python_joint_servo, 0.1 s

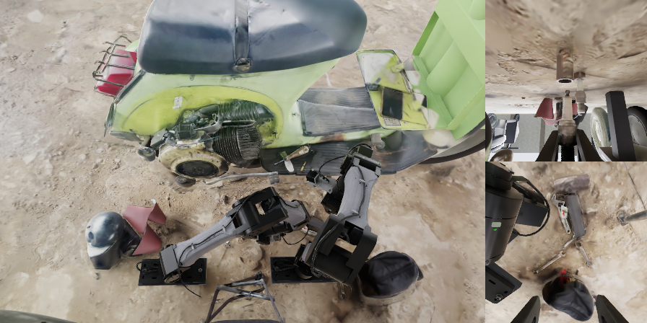R joints -29 75 58 -73 1 -79, 180 -305 303, 0 0 -100, 77 -64 0, 55. L joints -69 151 97 -79 -15 17, 147 -29 94, 1 73 -68, -100 3 1, 18. Camera -155 8 1142, 51 -2 -86, -2 -100 2
right.servo_j([-0.510, 1.303, 1.016, -1.274, 0.011, -1.379])
right.gripper.move(0.055)
left.servo_j([-1.196, 2.641, 1.693, -1.385, -0.268, 0.293])
left.gripper.move(0.018)

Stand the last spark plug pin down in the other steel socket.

left.servo_j([-1.191, 2.643, 1.686, -1.354, -0.266, 0.290])
left.gripper.move(0.000)
